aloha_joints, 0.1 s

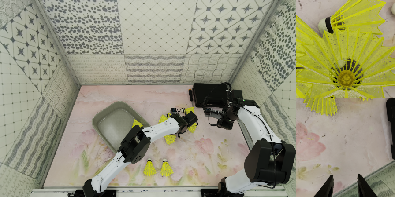R joints -9 90 74 -60 -3 -73, 329 -350 131, 23 0 -97, 88 -44 21, 38. L joints -56 145 125 -54 -26 -59, 367 -111 18, 49 3 -87, 12 -99 3, 25. Camera -104 49 878, 64 0 -77, -1 -100 0
[-0.986, 2.526, 2.188, -0.941, -0.460, -1.038, 0.27, -0.156, 1.564, 1.299, -1.056, -0.046, -1.270, 0.41]

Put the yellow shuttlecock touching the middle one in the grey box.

[-0.981, 2.535, 2.196, -0.936, -0.440, -1.029, 0.18, -0.156, 1.564, 1.299, -1.056, -0.046, -1.270, 0.40]
